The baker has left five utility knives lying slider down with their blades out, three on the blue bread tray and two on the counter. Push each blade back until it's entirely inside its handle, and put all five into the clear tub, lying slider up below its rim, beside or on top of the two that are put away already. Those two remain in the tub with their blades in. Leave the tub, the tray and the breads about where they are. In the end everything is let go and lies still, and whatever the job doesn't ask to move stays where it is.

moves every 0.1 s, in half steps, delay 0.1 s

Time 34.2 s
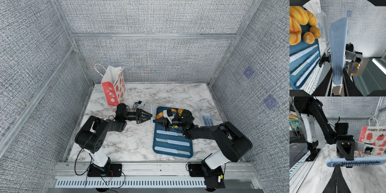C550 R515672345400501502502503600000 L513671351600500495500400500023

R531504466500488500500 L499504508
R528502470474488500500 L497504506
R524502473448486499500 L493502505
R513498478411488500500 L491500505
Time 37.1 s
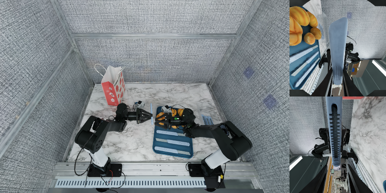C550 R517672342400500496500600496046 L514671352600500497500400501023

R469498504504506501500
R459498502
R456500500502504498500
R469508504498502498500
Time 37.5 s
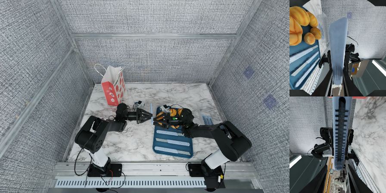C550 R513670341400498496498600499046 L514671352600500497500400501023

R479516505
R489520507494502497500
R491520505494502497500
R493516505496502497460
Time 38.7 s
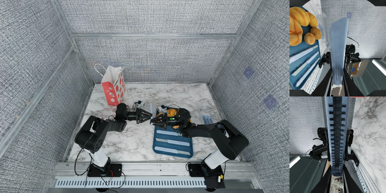C550 R510671342400500497500600498024 L513671352600501497501400501035

R536508505498512498490 L464506509502484502500
R584530506498528488490 L448526481507474511500
R626548509499544480490 L442536454513466520500
R650552507507556463490 L464534424526476534500
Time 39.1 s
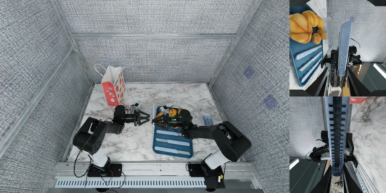C550 R516674343400502506502600498024 L508677350600505504505400505046

R651556503513560449490 L489538420532486545500
R648564494511556433490 L503546420536500558500
R651586491503554420490 L504566412533508567500
R651610487489546408490 L498576411536520576500
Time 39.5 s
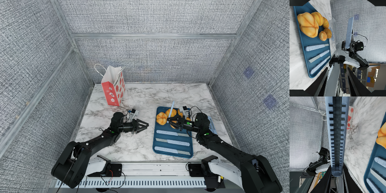C550 R542673346412519544526596510024 L507680334596525512527405485046

R652608483482538400490 L496570415541530580500
R652594479478526398490 L497556421551548582500
R652584471472516397490 L497552423557562585500
R650578464464502398490 L502552430561578583500
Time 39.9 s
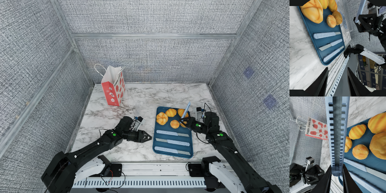C550 R562680349438551560563577499024 L509687321584554502551423461046

R647570462457490401490 L507556436563590584500
R645566460446478410490 L517556454561598583500
R642558455439468417490 L525550469561604581500
R635548456431458430490 L535540499556606578500
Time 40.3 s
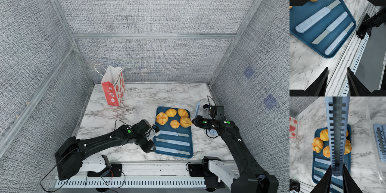C550 R586686350473583549592537488024 L515696310552584489545461420046

R631538456428452439490 L536532519552608578500
R614532461429452458490 L535520535541594570500
R598526463433456471490 L533512537534584563500
R563518466449470487490 L522504527522558543500
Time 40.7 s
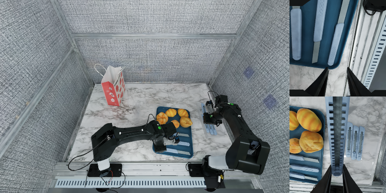C550 R607691352496598518600504499024 L527702313514599494505493400046

R539512469464482497490 L520498519512536528500
R513506465475492503490 L501494506506518517500
R499502464483498506490 L496490501503510510500
R491502464485500508490 L490492497501504506500
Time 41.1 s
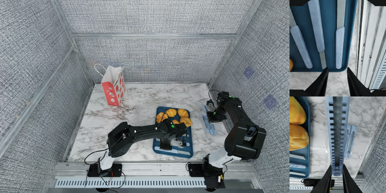C550 R616693354502600505599497510024 L532703317501600499486499401046

R489502466487502508490 L495494495
R489502466487502508490 L499494496
R490502468489504509490 L499494496
R490502472489504509490 L501494496
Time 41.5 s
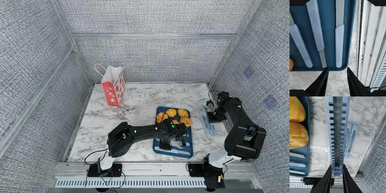C550 R615693353502600503599498511024 L532703317499600500484499401046

R493502479493502507490 L500494498
R492500487495502505490
R493500493
R496500497
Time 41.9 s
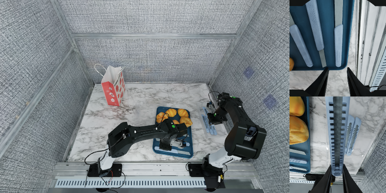C550 R615693350500600499600500510024 L532702316499600500484499401046

hold
hold
hold
hold
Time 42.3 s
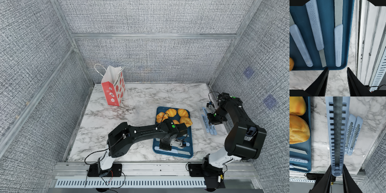C550 R615693349499600498600501510024 L531702316499600500484499401046

R520508515504498499490 L508516503500500498492
R540514530506494497490 L513532506503502494492
R569552544507496495490 L509552505503502496495
R589586557507496495490 L502568502
R569604544505496495490 L496562499499502504500
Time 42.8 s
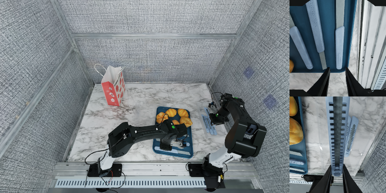C550 R621697351498600498600502508024 L532705317500600500484500401038

R539606526503496496490 L494546497
R509576505500494498490 L498526498
R502548500498494498490 L494518497
R501524504 L496512499
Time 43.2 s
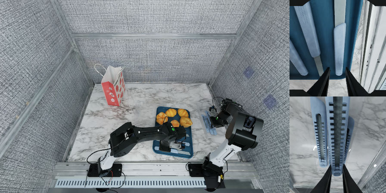C550 R627711353498600497600502507024 L532711316499600500484500401038

R501516504 L496510499
R500514502 L494510499
R498514500 L494510499
R498512498 L494508499
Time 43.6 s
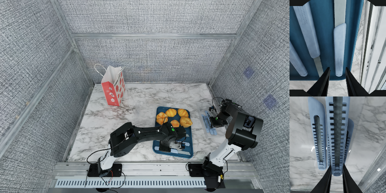C550 R627712354499600499600501508024 L532712316499600500484500401038

R498512498
R501512496
R500508498
hold
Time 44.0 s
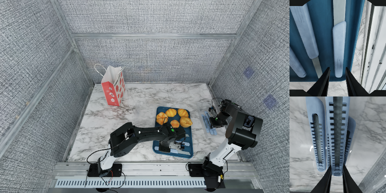C550 R627713354499600498600502508024 L531713316499600500484500401038

hold
hold
L502506502
L505516505
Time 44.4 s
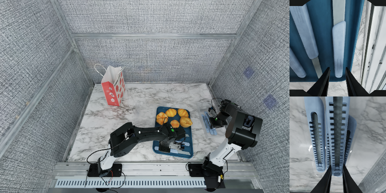C550 R627714354499600497600501509024 L531713316499600500483500401038

L505522505
L501528504
L497530504
L496530501
